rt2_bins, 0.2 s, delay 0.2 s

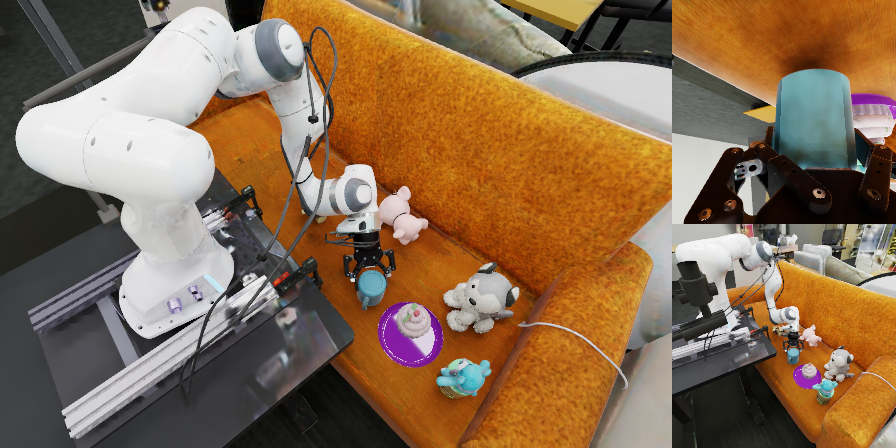R 358 -177 76, -40 -68 -62, 86 -51 0, 81. Camera 1 -451 1056, 35 43 -83, 78 -63 0

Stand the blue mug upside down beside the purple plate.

0 128 128 124 128 128 128 136
